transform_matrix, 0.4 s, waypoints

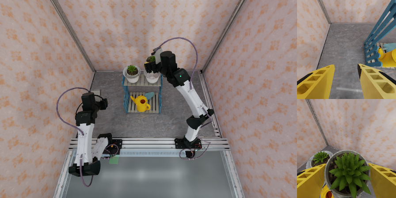R 410 -32 453, 83 44 -35, 47 -88 1, 86. L 239 327 263, 75 9 -66, 9 -100 -3, 50. Camera -160 -4 985, 50 0 -87, 0 -100 -1
right matrix: 0.303 0.470 0.829 0.410 0.173 -0.883 0.437 -0.032 0.937 0.011 -0.348 0.453; gripper: 0.086
left matrix: 0.659 0.091 0.747 0.239 0.041 -0.996 0.085 0.327 0.751 -0.025 -0.660 0.263; gripper: 0.050

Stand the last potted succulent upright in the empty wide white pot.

right matrix: 0.287 0.450 0.846 0.407 0.149 -0.893 0.425 -0.032 0.946 0.004 -0.323 0.466; gripper: 0.075
left matrix: 0.646 0.101 0.756 0.246 0.062 -0.995 0.080 0.329 0.761 -0.005 -0.649 0.255
